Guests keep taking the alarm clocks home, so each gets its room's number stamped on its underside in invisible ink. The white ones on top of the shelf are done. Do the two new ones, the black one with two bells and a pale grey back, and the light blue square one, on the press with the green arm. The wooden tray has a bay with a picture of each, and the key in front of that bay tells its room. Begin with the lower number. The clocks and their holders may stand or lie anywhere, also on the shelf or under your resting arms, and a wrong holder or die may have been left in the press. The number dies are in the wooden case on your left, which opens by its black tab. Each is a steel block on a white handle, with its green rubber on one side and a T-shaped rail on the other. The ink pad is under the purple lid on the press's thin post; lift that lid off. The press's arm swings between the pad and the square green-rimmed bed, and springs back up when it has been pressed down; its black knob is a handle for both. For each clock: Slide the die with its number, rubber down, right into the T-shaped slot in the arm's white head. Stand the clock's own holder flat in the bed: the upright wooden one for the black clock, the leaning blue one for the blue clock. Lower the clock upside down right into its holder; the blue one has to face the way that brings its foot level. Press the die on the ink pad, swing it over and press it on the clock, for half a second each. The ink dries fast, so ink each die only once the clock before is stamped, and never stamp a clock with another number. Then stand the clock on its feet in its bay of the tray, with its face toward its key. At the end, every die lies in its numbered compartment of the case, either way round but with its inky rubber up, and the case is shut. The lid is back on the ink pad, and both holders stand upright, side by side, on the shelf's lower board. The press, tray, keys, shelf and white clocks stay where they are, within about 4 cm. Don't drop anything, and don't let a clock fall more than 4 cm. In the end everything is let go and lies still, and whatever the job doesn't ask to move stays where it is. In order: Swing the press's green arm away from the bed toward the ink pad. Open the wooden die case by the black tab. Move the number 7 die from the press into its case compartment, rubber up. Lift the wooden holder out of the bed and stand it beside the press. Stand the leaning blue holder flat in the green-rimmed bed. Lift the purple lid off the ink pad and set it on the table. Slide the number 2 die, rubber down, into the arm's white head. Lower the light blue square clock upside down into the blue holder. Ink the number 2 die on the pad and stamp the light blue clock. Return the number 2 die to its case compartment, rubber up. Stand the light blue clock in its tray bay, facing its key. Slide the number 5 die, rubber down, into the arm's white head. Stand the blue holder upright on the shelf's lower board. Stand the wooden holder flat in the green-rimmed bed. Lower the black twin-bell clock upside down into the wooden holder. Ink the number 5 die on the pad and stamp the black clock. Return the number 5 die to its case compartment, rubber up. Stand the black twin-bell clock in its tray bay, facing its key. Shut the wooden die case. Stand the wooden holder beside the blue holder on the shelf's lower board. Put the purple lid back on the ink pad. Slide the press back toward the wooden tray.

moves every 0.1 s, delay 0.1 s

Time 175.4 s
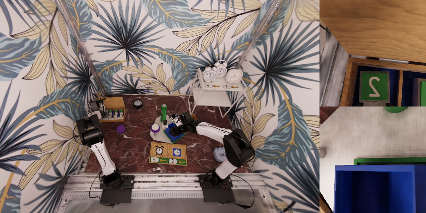C552 R532710354447583520575534557072 L390718392485579560598506518020

R506486497 L499493504
R514474494 L499493504
R520453489501501503500 L499488503
R524434487502502506500 L499483503
R514430483501507515500 L499478503
